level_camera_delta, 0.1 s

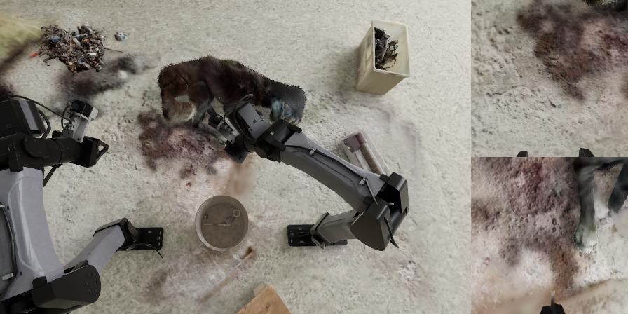R 7 656 280, -41 87 28, 54 -2 84, 3. L -350 576 238, 14 87 47, 96 -1 -27, 36. Camera 818, 4 94 34, 100 -4 0

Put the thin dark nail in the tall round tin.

R500502454497503498497 L500500500500500500501
